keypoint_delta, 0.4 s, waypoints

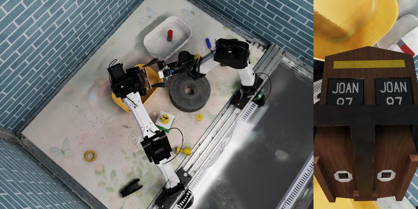R -37 1273 494, -95 0 -31, -28 -45 85, 94. L -67 1236 465, 35 78 53, -28 -45 85, 84. Camera 1417, 0 96 27, 100 0 0

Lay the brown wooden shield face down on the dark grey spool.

R472498491499500501500498500 L500500500512520465488482535
